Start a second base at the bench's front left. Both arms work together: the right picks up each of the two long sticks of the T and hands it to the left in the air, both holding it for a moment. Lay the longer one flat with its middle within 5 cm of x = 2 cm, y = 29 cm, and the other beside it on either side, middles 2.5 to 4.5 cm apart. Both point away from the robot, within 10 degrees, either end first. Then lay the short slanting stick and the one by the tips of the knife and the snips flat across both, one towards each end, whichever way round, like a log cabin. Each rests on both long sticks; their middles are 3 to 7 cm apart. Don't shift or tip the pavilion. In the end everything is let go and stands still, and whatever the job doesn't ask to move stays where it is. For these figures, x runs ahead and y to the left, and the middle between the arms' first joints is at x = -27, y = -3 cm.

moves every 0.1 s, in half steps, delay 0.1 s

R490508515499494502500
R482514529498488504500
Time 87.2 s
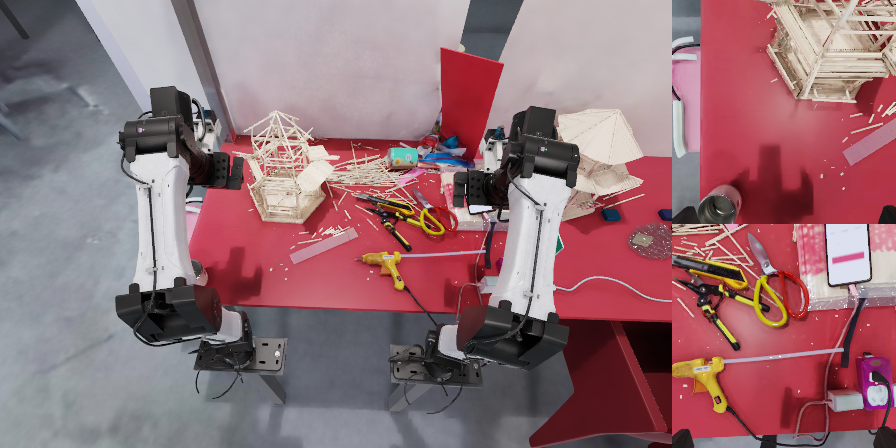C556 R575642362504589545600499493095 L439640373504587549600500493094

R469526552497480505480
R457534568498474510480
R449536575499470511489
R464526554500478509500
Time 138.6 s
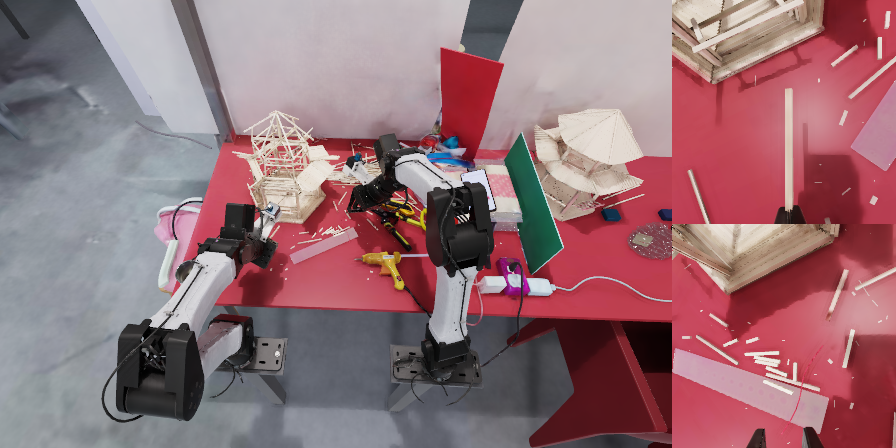C556 R511692394446584511573540555021 L454696366511581557589518458002

R512500563516562485500 L432540490501438498498
R513500561516564485500 L433540488501440498498
R512500563518564486500 L442534488503448499498
R511500561518564486500 L451526492503458499498
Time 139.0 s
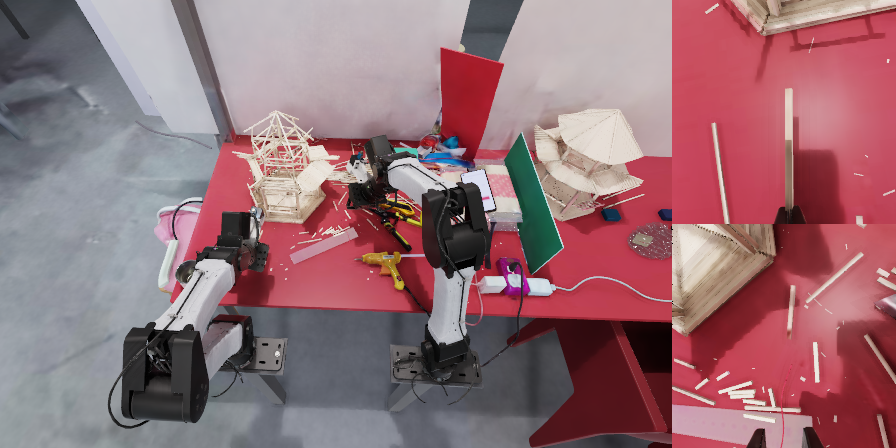C556 R511696398456587521586534537021 L447700364499582557597515479002

R514506560517564488500 L467518495504472502498
R515512558517564488500 L478512496504480502498
R515522556517564488500 L484512497501488503498
R515528552515562487500 L486512496501490503498
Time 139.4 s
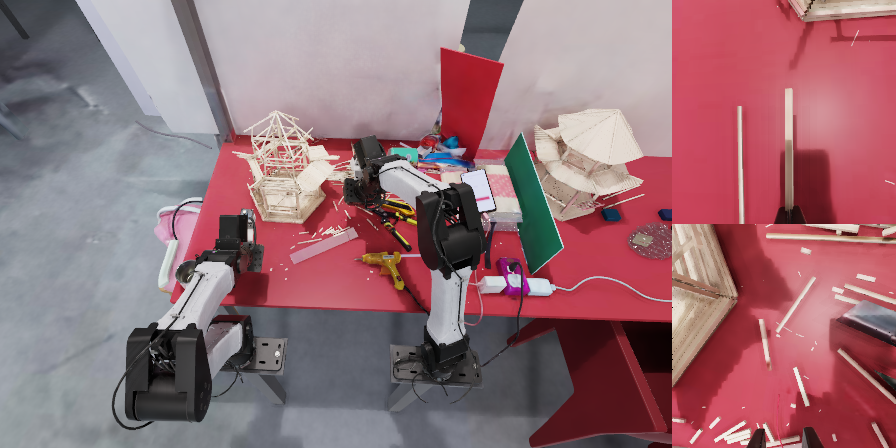C556 R511697404470589534595528511021 L442702364492582557599514494002

R514520544514550489500 L489512495501492503498
R516512541516544490500 L489512495501492503498
R515502543520540492500 L489512495501492503498
R511498543521538492500 L489512495501492503498
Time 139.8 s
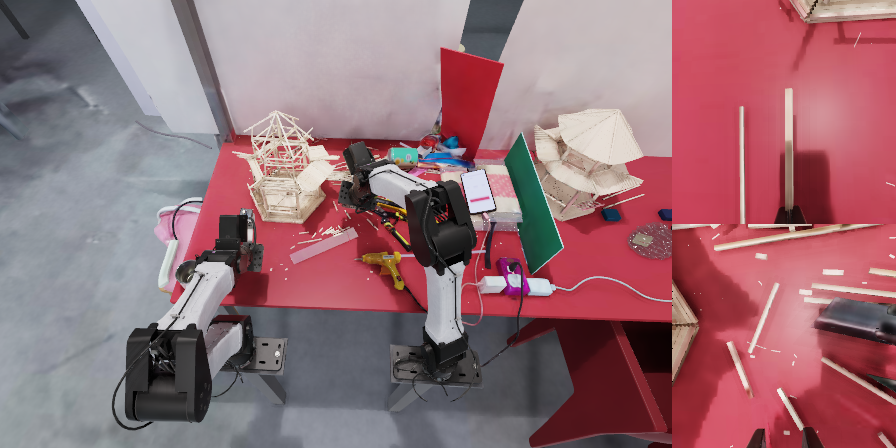C556 R511703406482591538597523491021 L442702364491582557599514495002

R509498542521536492500 L489512495501492503498
R507498541520534492500 L489514495499492502498
R509498542520532492500 L489514495499494502498
R507488541520526494500 L491510496499494502498
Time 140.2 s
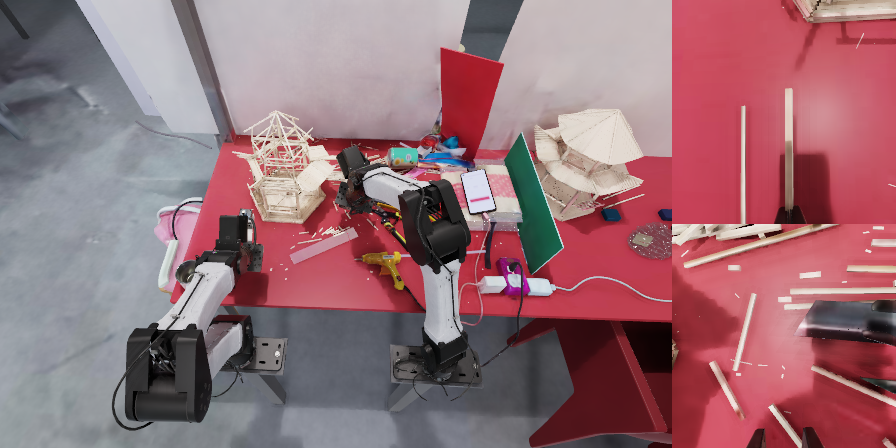C556 R512706407490591540596520478021 L442702364491581557599514496002

R509482537520518496500 L493508497
R508478535520514496500 L493510497
R506478534520510496500 L493510497
R506478534519510498500 L493508497
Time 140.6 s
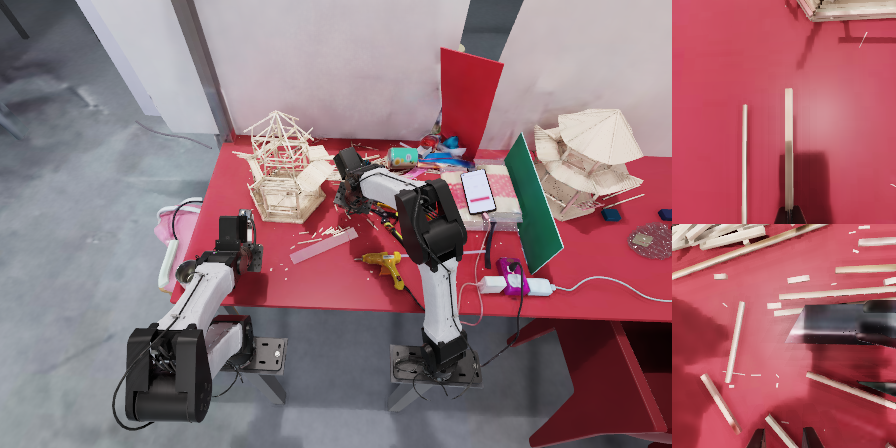C556 R512707408494591541595518473021 L442702364491581557599514496002

R504478533519508498500 L494510495
R504478533519508498500 L494510495
R504478533519508498500 L494510495
R504478533519508498500 L494510495
R504478533519508498500 L494510495
R502480528517506497500 L495508496
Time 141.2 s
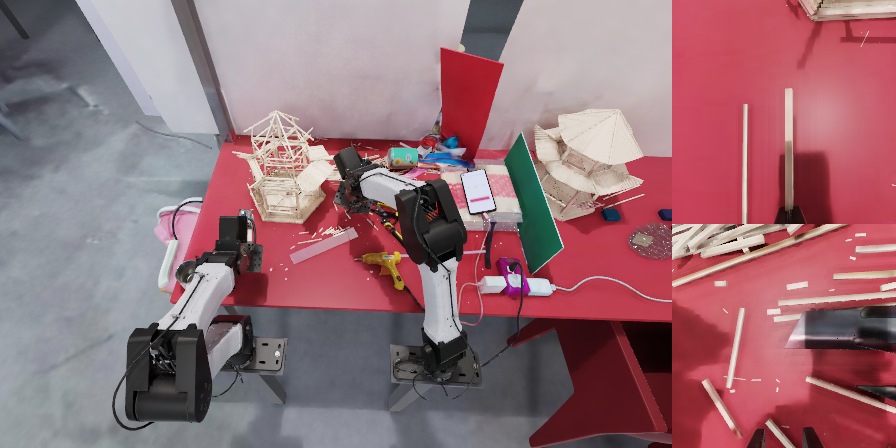C556 R512706409495590543594519472021 L441703364490581557599514497002

R501484521512504497500 L496504498
R501488512507502499500
R499492506
R499492506
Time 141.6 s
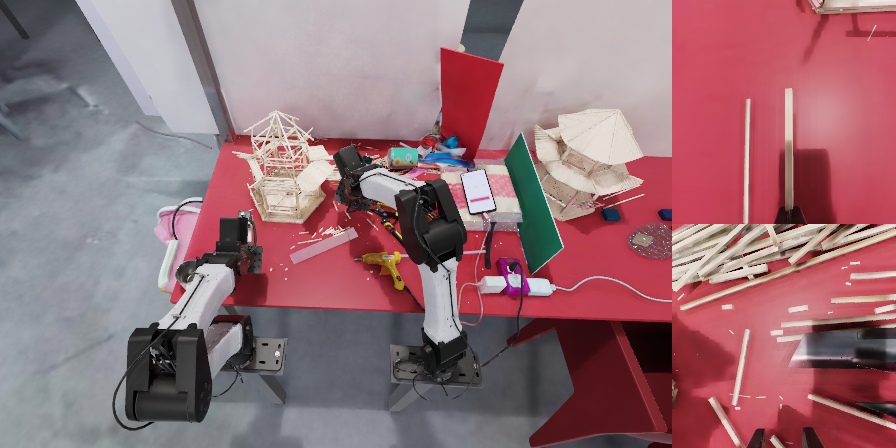C556 R513705411497588547594519471021 L441703363489582557599515498002

R499494506
R499492506
R500494504
R500494504
R500494504
R500494504
R500494504
R498494504
R498494504
R499494502
R494498513 L500506500
R488504521 L499514502
R484510530 L497526501499498502498
R482520529 L496534503500496500498
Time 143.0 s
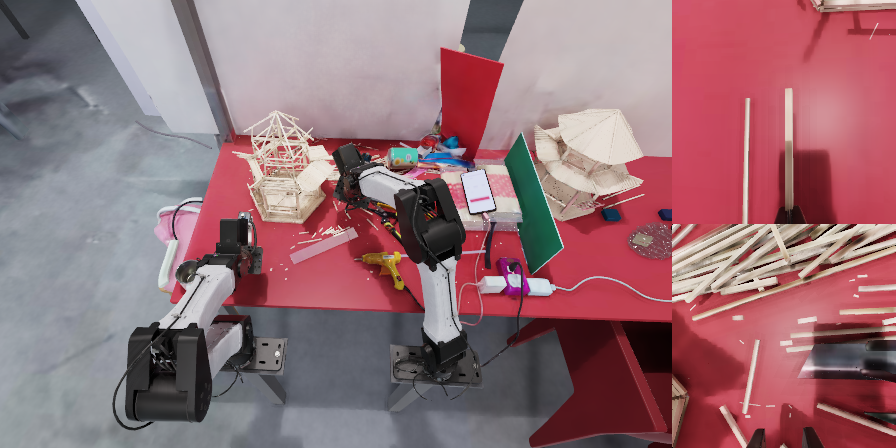C556 R512704414496587549594520471021 L441705363489581557599515498002

R483526527 L496532505
R481526526 L497526507
R483528523 L498512510506498501498
R485528517 L498504513506498501498
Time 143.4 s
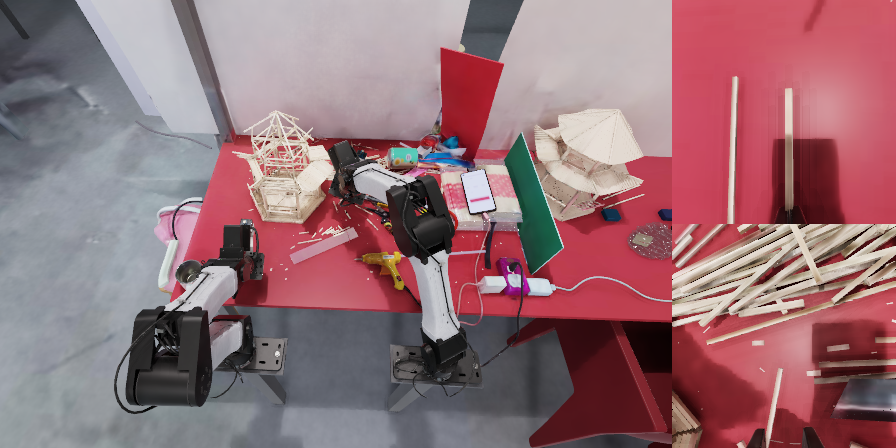C556 R508707420496587550594521471021 L440711362488583554599515499002

R493526506 L499498511
R497526501 L498498508
R501524498 L498498504
R498524499
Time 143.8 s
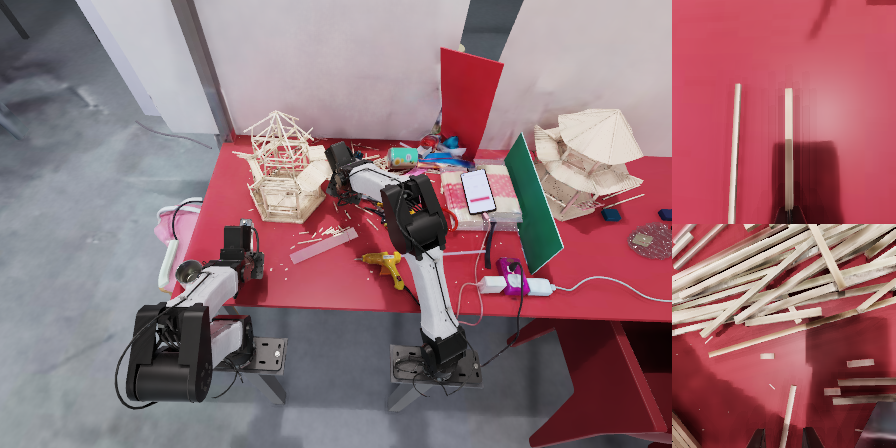C556 R507710422496587549594520471021 L440712363487582556599515500002

R498522499
R499522502
R498524499
R499526497
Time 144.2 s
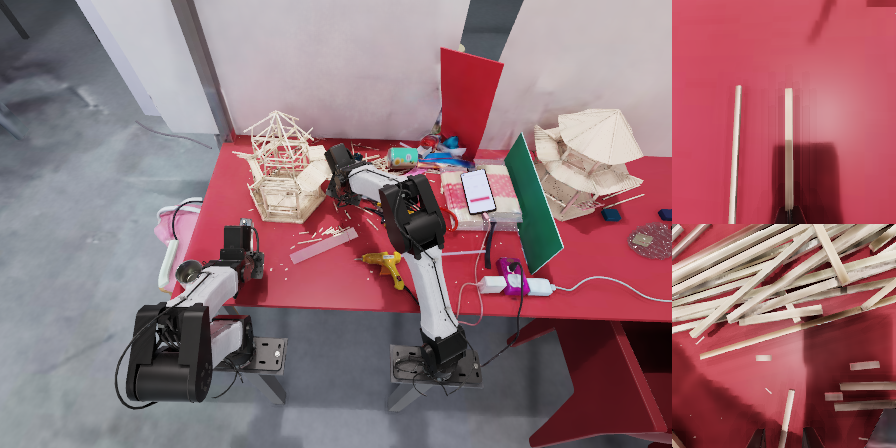C556 R507712422496587549594520471021 L440712363487582556599515500002

R502526496
R502526492
R502526490
R503526488
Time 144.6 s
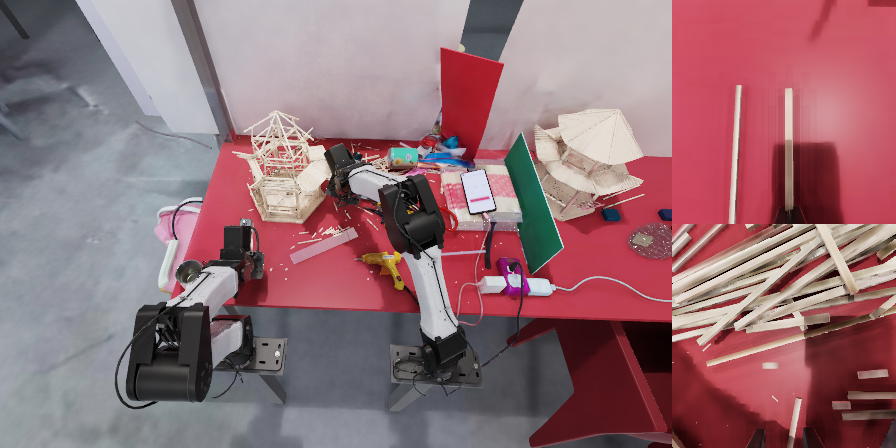C556 R506712423496586551593521472021 L440712363487582556599515500002

R505526489
R503526488495500497500
R503526488
R503526488495500497500
R503526488495500497500
R504526486495500497500
R504526486495500497500
R507526486493500497500
R507526486493500497500
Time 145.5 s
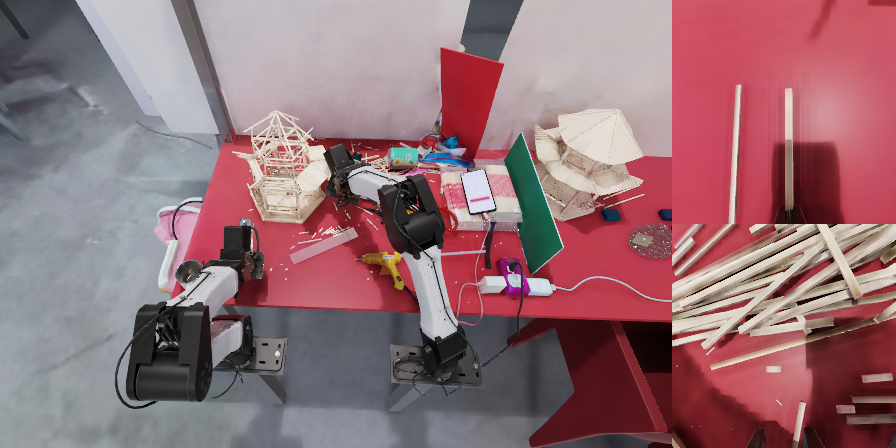C556 R506712424496585552593522472021 L440712363487582556599515500002

R508526484493500497500
R508526484493500497500 L499500502500500500514
R508526484491500496500 L499500502500500500505
R509528482490500498492 L501500503502500501505
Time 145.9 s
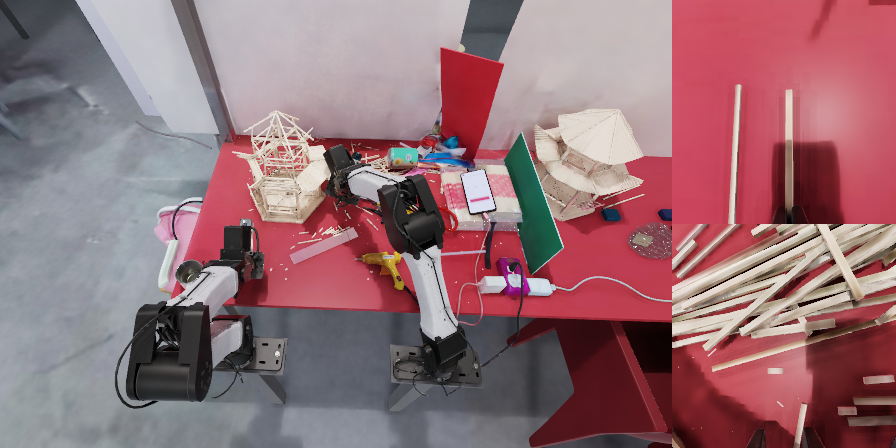C556 R506712424496585553593522472021 L440712363487582556599515500007

R509528480490500498493 L501498503
R509528480490500498492 L499498502502500501508
R509528482490498498495 L500498500500500500505
R507528481490498498495 L499484497
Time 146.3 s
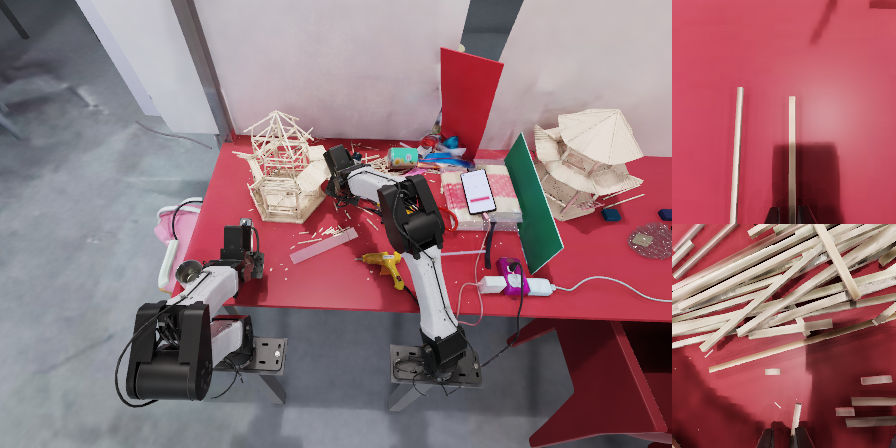C556 R506712424497585553593522471011 L440712364487581556599516501012

R507528481490498498500 L500472496
R507526481489498499493 L501452494
R504526482489498499495 L503440495
R504524482489498499500 L500444491
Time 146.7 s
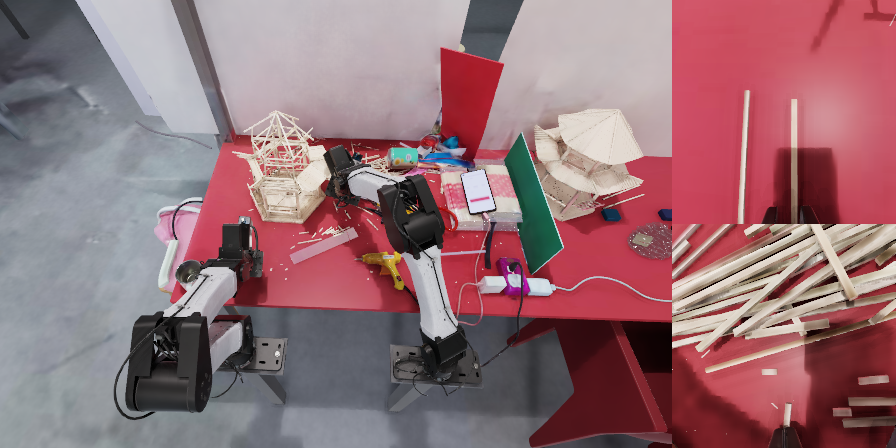C556 R506713424497585553593521471002 L440707364487580558599516501013

R504522482489498499500 L499458484
R504508486492498503500 L500480482491500500500
R503496488493498506499 L501492485492500498500
R503494488495498506499 L501498489
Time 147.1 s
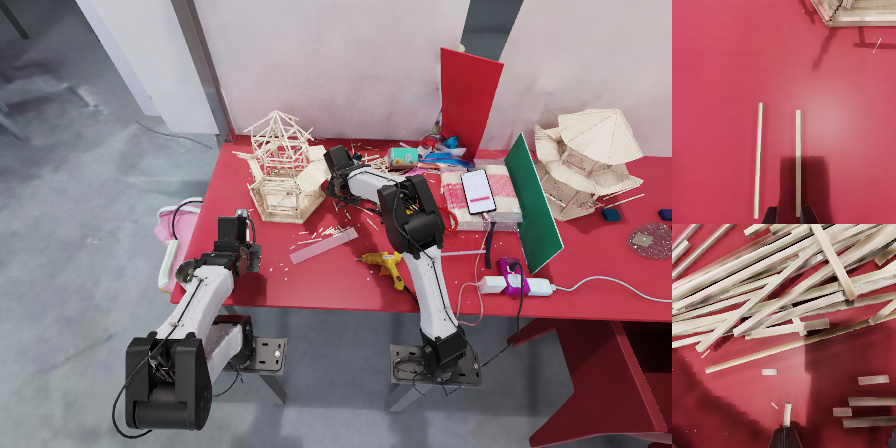C556 R506713424497585553593521471002 L440701363487580558599516501013

R501484489498496510499 L503494495
R500478491500496513499 L503492499
R500472491503496517499 L503490499
R499466493503498517499 L502490501
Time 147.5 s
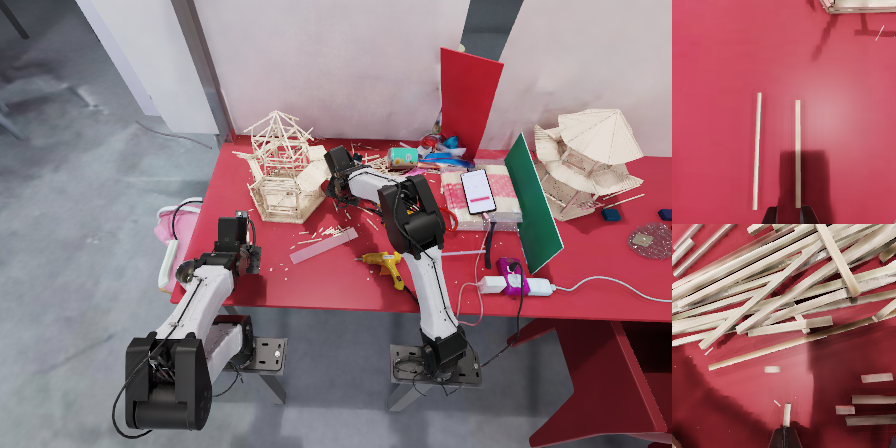C556 R506713423495584553593524472002 L440702362487582556599515501013

R500462496504498515499 L502490501
R498456499508498520499 L502490501
R497452501512498521499 L501490503
R498448504514498522499 L501490503
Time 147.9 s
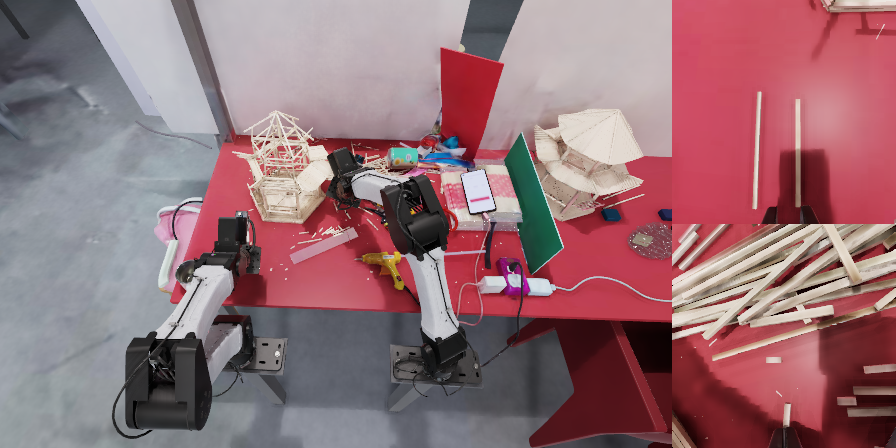C556 R506713422490584554592529472002 L440702362487582556599515501013

R498448508513498519499 L502490501
R497448512511500514499 L502490501
R497448512510500511499 L502490501
R497448512511500510499 L502490501
